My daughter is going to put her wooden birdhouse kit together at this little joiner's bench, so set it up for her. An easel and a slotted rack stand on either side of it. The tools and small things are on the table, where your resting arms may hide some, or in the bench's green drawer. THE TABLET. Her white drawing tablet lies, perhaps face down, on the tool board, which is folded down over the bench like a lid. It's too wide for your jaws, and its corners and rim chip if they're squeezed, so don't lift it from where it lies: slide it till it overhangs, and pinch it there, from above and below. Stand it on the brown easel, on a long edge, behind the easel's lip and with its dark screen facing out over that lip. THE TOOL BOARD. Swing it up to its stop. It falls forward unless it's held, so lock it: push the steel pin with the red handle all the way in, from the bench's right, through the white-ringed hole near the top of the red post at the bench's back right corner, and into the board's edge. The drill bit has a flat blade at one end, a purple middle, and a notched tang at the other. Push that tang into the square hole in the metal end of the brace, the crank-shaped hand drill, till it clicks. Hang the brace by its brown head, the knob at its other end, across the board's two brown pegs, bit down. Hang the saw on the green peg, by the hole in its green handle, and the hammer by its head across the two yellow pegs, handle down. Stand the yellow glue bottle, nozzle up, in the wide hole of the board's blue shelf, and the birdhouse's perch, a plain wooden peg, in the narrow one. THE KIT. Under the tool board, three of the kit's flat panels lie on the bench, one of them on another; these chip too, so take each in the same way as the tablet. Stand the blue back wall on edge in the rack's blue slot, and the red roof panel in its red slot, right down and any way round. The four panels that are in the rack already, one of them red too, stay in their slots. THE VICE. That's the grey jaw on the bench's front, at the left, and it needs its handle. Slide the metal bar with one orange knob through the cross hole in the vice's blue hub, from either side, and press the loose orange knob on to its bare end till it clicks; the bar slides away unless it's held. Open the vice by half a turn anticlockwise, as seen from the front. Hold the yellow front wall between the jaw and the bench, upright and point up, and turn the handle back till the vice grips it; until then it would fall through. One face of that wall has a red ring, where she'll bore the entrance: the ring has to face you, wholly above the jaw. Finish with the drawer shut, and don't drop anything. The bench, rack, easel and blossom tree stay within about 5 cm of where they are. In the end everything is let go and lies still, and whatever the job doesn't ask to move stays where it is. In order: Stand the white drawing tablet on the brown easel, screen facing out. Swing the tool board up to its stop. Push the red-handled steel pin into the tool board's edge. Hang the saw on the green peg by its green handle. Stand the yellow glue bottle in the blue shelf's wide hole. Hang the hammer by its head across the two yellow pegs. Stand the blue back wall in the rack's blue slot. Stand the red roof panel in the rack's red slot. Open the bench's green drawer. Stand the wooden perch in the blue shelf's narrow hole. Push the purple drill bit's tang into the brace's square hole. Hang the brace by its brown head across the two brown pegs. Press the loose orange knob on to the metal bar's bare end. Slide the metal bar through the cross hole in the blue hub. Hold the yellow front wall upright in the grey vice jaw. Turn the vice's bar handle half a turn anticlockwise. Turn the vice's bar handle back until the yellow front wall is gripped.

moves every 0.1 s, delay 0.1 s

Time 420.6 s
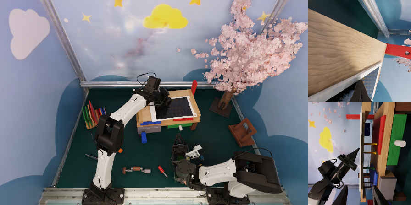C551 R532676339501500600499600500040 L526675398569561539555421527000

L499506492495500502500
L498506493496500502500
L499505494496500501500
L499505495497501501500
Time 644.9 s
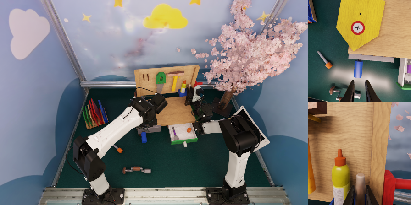C551 R552662412474473593596500527019 L488671354488592538598503522018

R501496495
R502498490
R505499480
R507496473
R512487465503500501500
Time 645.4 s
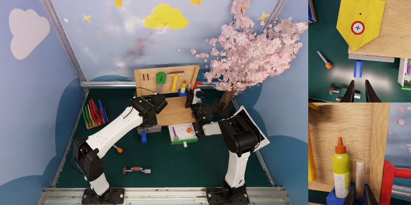C551 R554668408473478594596500527019 L488671354488592538598503522018

R514480461502501501500
R519476458499502501508
R522476459494502500508
R526486462487503499513
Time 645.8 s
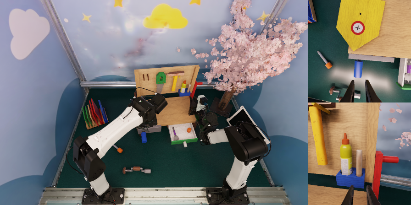C551 R558666395474482595596500527026 L488671354488592538598503522018

R529497465481504497509
R528508470477504496513 L513507500
R525518473475503496509 L527513500502500499500
R519524477476502496505 L533516500
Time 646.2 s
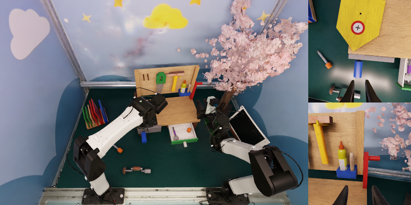C551 R567660384478495598598502522043 L490673353488592537597504522018

R518527475475501496500 L540516501505501499500
R519526473475501496500 L541514504506499498500
R518520473478501497500 L539510506507499498500
R517514472479500497500 L540511506508499497500
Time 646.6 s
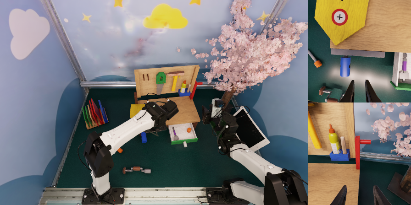C551 R575666377483518597599502517043 L502680352488592537598505519018

R516510472480500497500 L540511505508499497500
R515504474482500498500 L538511505507498498500
R516501472483500498500 L541512505507498498500
R516502470482499497500 L541513505507498498500
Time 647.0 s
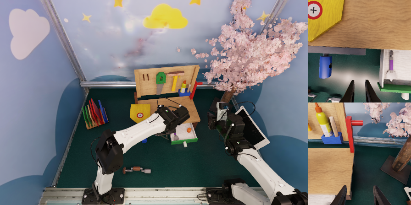C551 R581670370487536592599503513043 L514685352489591541598503519018

R515502471483499497500 L537512503507499498500
R514501470484498497500 L537512503507499498500
R512501471485498497500 L535510503507499498500
R511500473486498497500 L533509504507499498500
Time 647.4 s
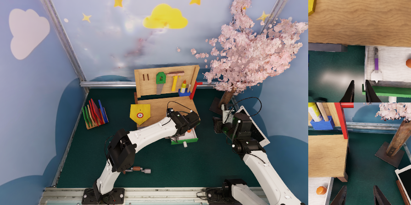C551 R587672362491553584600502509044 L526690352490589544598502518018

R507497477489497498500 L527508503506499499500
R506495479491497498500 L516504503505499500500
R506494481493497498500 L508500503504499500500
R505492483494497498500 L503498503503499500500
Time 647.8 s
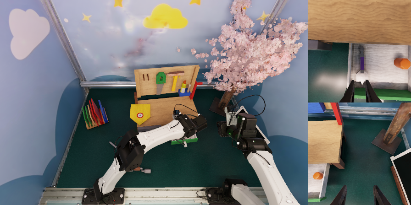C551 R591675357493564576600502508044 L532693353491588546598501518018

R503490486496497499500 L503497503503499500500
R502489488497497499500 L503497503503499500500
R502489489498497499500 L502499502
R502489489498497499500
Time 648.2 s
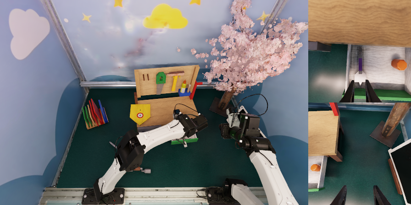C551 R593675353494569572600501507044 L533692353491587548598499519018

R502489490498497499500
R500489493
R499489495501497500500
R497489497502497500500
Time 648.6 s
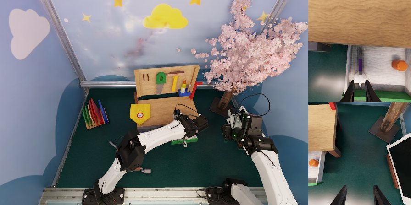C551 R595676351495572569600500507044 L533692353490587549598500519018

R497488499503497500500
R497487500503497500500
R497487500504497500500
R497488500504498500500
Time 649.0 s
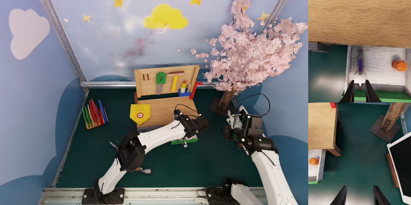C551 R594674351494572569600500508044 L533692353490587549598500519018

R498492499
R499495499
R500497500
hold
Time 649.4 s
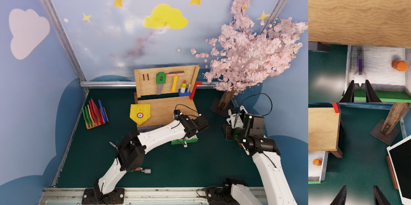C551 R594673351493570571600500510044 L533692353490587549598500519018

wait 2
L500510503
L500520506
L500525507
L500524508
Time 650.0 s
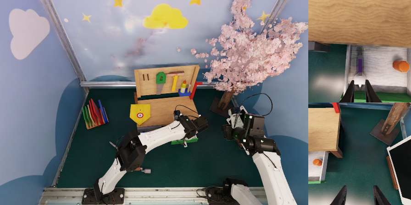C551 R594673351493570571600500510044 L533696353490587549598501519018

L501515507
L499509507
L497505506
L496504506
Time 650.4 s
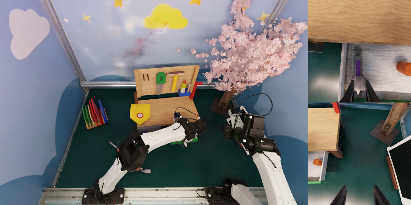C551 R594673351493570571600500510044 L534699354491587549598500519018

L495503505
L496502504
L495505505
L495507506
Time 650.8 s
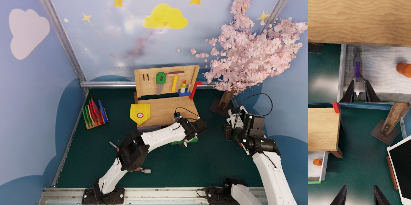C551 R594673351493570571600500510044 L534700355491587549598500519018

L495511508
L497513509
L497514509
L498515508
